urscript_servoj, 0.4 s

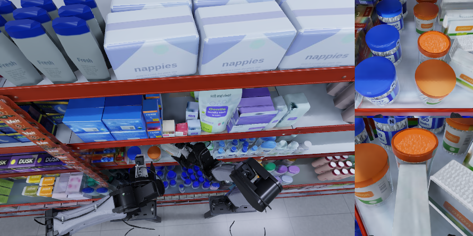R joints 35 84 17 38 -17 -10, 254 13 71, 52 72 -47, 81 -58 1, 63. L joints -73 28 24 -57 -56 -57, 174 160 144, 88 -1 -48, -1 -100 0, 58. Camera -84 11 980, 51 -1 -86, -6 -100 -2
servoj([0.6081, 1.4600, 0.2954, 0.6613, -0.2935, -0.1819]) # right
rq_move(79) # right
servoj([-1.2781, 0.4867, 0.4152, -0.9875, -0.9842, -0.9967]) # left
rq_move(95) # left

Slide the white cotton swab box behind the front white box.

servoj([0.5830, 1.3076, 0.2469, 0.6700, -0.3338, -0.1471]) # right
